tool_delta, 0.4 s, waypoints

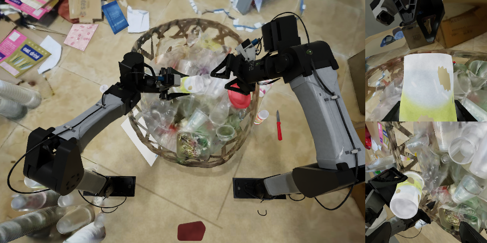R 119 497 264, -69 71 15, 69 70 -17, 79. L 8 550 272, 98 20 6, 0 30 -96, 58. Camera 964, -1 97 25, 100 1 0

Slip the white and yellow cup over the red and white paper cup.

R495495499504498498499 L491498535497501508498
